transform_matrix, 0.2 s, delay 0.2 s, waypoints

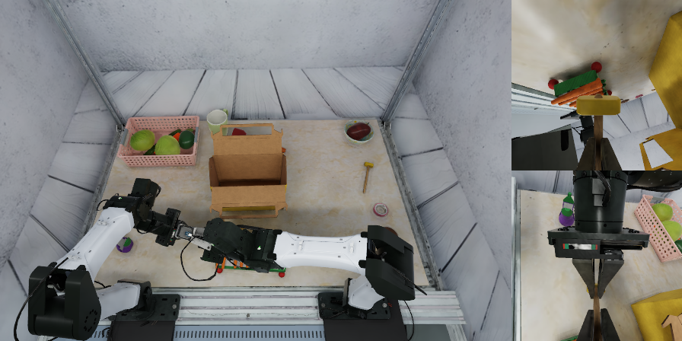R 150 132 193, 40 73 -56, 91 -27 31, 6. L 183 166 126, 0 -70 -71, 91 -29 29, 6. Camera -140 -36 950, 55 1 -83, 0 -100 -2
right matrix: -0.074 0.914 0.399 0.150 0.632 -0.267 0.728 0.132 0.771 0.306 -0.558 0.193; gripper: 0.006
left matrix: 0.412 0.911 0.004 0.183 0.648 -0.289 -0.705 0.166 -0.641 0.293 -0.709 0.126; gripper: 0.006

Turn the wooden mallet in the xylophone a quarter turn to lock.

right matrix: -0.069 0.917 0.393 0.150 0.648 -0.259 0.716 0.130 0.759 0.304 -0.576 0.190; gripper: 0.000
left matrix: 0.412 0.911 0.004 0.182 0.648 -0.289 -0.705 0.164 -0.641 0.293 -0.709 0.129; gripper: 0.030
